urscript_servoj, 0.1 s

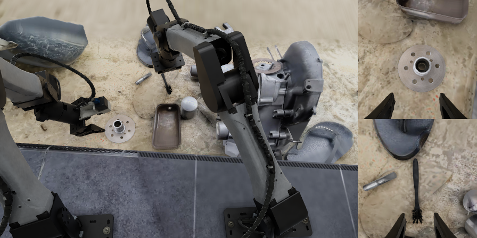R joints 24 157 125 -43 2 9, 517 -4 83, 25 7 -97, 26 -97 0, 40. L joints 15 129 57 -22 36 98, 324 216 72, 11 -58 -81, -99 -16 -3, 62. Camera 5 -4 775, 41 -5 -91, -5 -100 3
servoj([0.4182, 2.7329, 2.1770, -0.7568, 0.0392, 0.1568]) # right
rq_move(147) # right
servoj([0.2658, 2.2492, 1.0005, -0.3795, 0.6300, 1.7087]) # left
rq_move(87) # left

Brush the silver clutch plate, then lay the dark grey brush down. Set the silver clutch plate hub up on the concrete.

servoj([0.4268, 2.7681, 2.2113, -0.7657, 0.0391, 0.1571]) # right
rq_move(149) # right
servoj([0.2593, 2.2728, 0.9981, -0.3850, 0.6739, 1.6949]) # left
